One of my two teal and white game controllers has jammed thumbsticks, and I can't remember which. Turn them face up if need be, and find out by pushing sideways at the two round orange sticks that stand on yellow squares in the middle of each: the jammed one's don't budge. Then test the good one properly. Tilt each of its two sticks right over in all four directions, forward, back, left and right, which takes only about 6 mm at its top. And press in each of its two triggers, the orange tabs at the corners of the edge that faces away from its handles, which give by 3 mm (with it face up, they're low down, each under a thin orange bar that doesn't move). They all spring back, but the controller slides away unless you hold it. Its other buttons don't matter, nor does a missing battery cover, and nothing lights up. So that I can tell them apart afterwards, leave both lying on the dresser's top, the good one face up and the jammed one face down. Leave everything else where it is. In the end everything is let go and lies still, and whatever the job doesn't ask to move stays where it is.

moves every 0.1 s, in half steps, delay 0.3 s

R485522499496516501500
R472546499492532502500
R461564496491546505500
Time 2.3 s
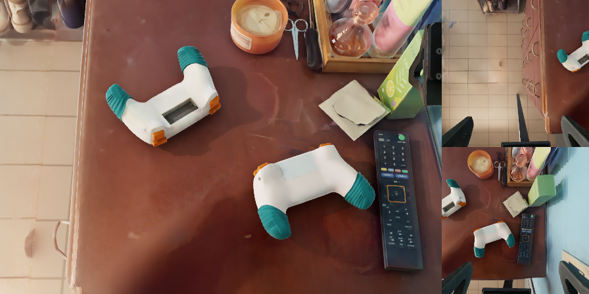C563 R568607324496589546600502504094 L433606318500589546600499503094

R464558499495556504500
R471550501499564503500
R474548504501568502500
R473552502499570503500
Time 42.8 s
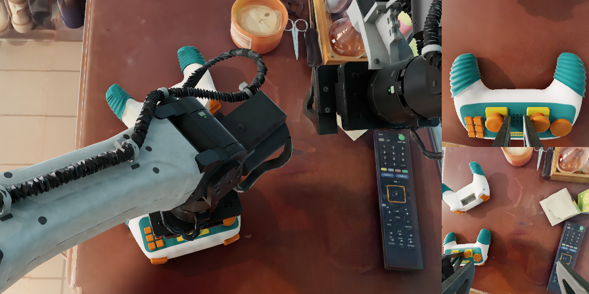C563 R547631329478589539597515519089 L504666306495599512595501530014

L470460491503500497506
L477468495
L480488490
L484504488
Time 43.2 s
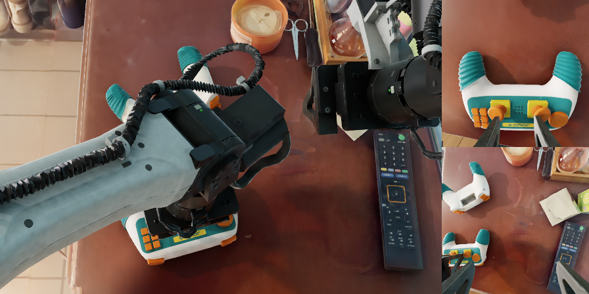C563 R547631329478589539597515519089 L502661306495599513595501531037

L489510491
L495508497
L504502505505504496500
L506502506507504496500
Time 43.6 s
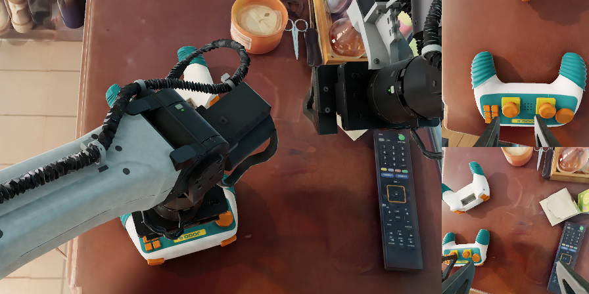C563 R547631329478589539597515519089 L498662304493599511595503532037

L509504508506504494500
L507506508507502496500
L507506508505502496500
L509502508505502496500
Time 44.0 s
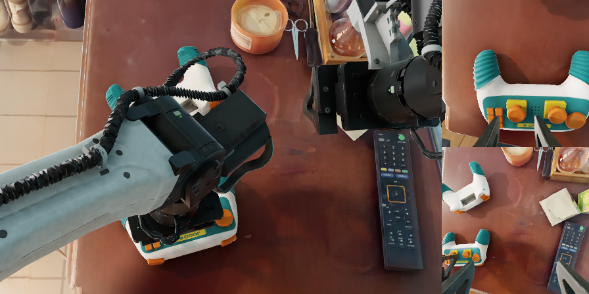C563 R547631329478589539597515519089 L498665303493599511595503531037

L507500508505502496500
L506500506505502496500
L506500504
L504498505
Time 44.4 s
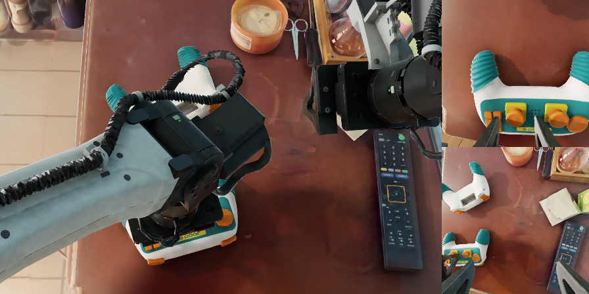C563 R547631329478589539597515519089 L498665304494599511595502531037

L506498506
L506496504
L504496505
L501496502
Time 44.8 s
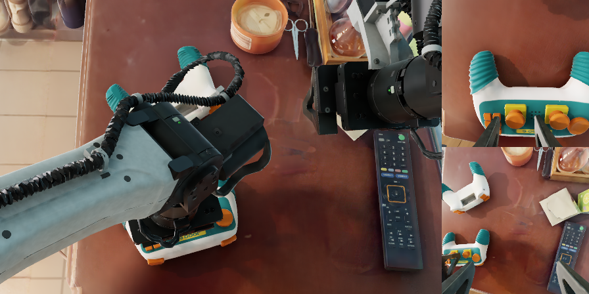C563 R547631329478589539597515519089 L498666304494599512595502531037

L501496502
L500494500
L501494502
L501496502
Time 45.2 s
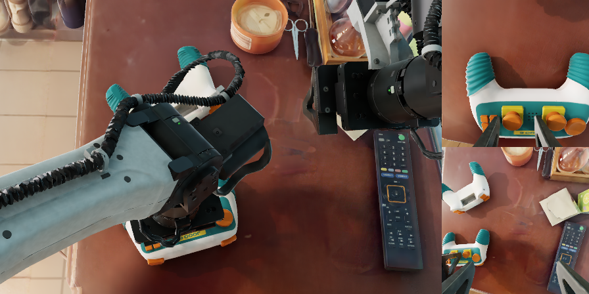C563 R547631329478589539597515519089 L499666304495599512595501531037

hold
hold
hold
L496498499
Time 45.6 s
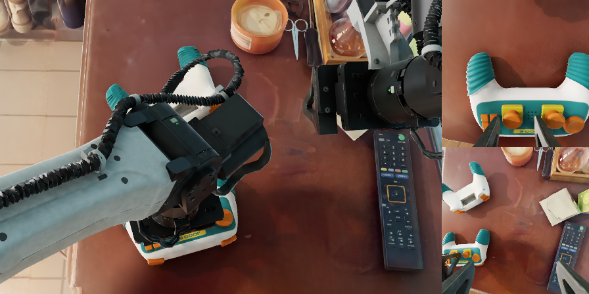C563 R547631329478589539597515519089 L499665304496599513595500531037

L490498501500502500500
L492498501
L492500501
L494502500
L494504500
L494504500
L496502501
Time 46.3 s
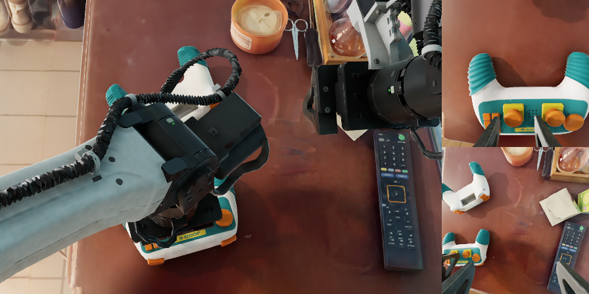C563 R547631329478589539597515519089 L498665304496599514596500529037

hold
hold
hold
L500500500500500500489
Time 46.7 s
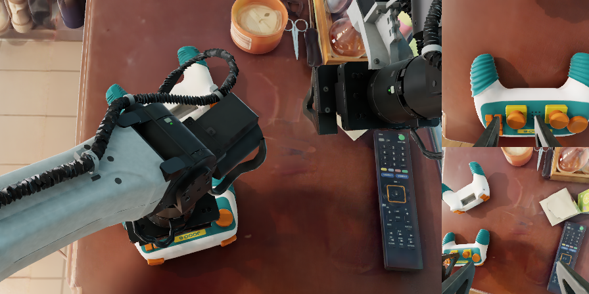C563 R547631329478589539597515519089 L498665304496599513595500530037

L500500500500500500489
L500500500500500500494
hold
hold
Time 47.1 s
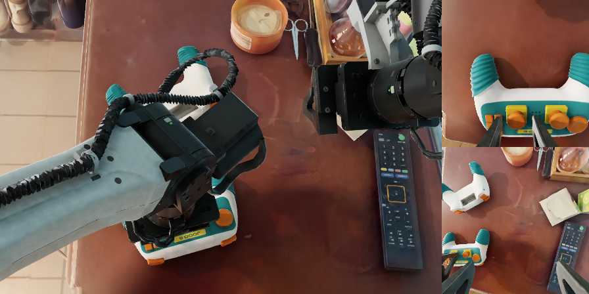C563 R547631329478589539597515519089 L498665304496599513595500530027

hold
L500500500500500500486
L500500500500500500486
L500500500500500500492
L500500500500500500494
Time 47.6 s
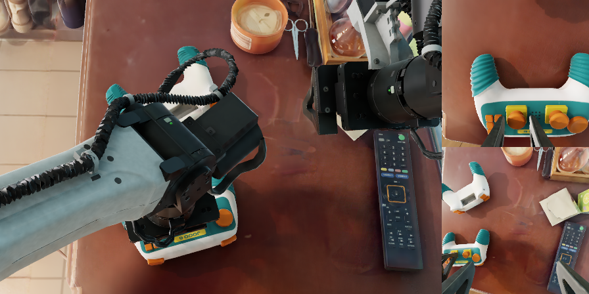C563 R547631329478589539597515519089 L498665304496599513595500530021

L500500500500500500494
L500500500500500500494
L500500500500500500504
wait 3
L501502502486500496500
L499504503474500492500
L501504504461500490500
L504504501454502488500
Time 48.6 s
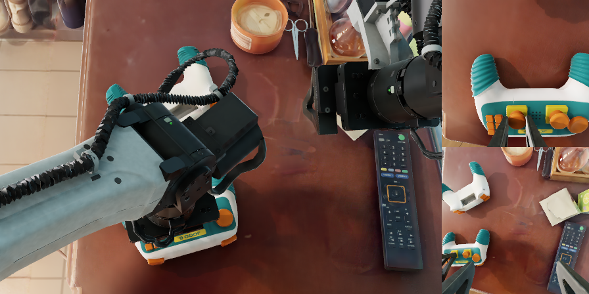C563 R547631329478589539597515519089 L498665304496599513596500530019

L508504493450504487500
L508504487447506486500
L508504485444506484500
L508504485444506484500
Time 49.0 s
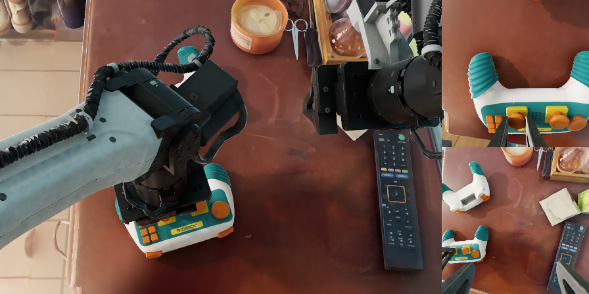C563 R547631329478589539597515519089 L496665308503600494595499532019

L508504480456504489500
L508504480470504493500
L510504478480504496500
L510504478482504497500
